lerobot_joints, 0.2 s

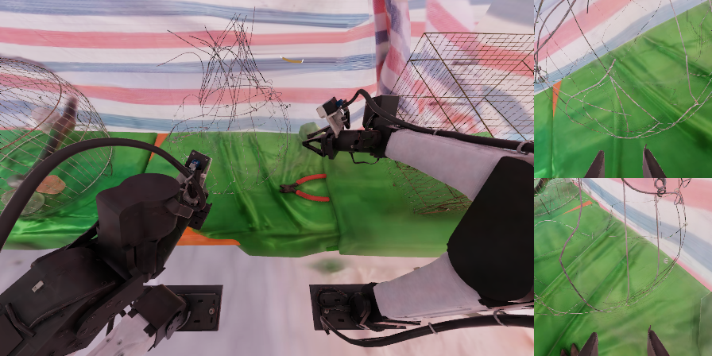R joints -5 102 68 -15 -54 -33, 433 -125 154, 45 78 -44, 82 -56 -16, 35. L joints -31 40 39 -35 -25 11, 249 166 206, 84 -1 -54, -26 -88 -39, 27. Camera 64 10 549, 51 -1 -86, -1 -100 1
{"right_j1.pos": -4.7, "right_j2.pos": 102.4, "right_j3.pos": 67.7, "right_j4.pos": -14.9, "right_j5.pos": -53.7, "right_j6.pos": -32.7, "right_grip.pos": 38, "left_j1.pos": -31.0, "left_j2.pos": 40.5, "left_j3.pos": 38.8, "left_j4.pos": -35.1, "left_j5.pos": -24.9, "left_j6.pos": 10.6, "left_grip.pos": 30}

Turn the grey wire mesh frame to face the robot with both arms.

{"right_j1.pos": -5.0, "right_j2.pos": 106.9, "right_j3.pos": 73.3, "right_j4.pos": -19.2, "right_j5.pos": -58.1, "right_j6.pos": -37.6, "right_grip.pos": 37, "left_j1.pos": -40.8, "left_j2.pos": 44.9, "left_j3.pos": 39.1, "left_j4.pos": -37.4, "left_j5.pos": -40.2, "left_j6.pos": -4.3, "left_grip.pos": 29}
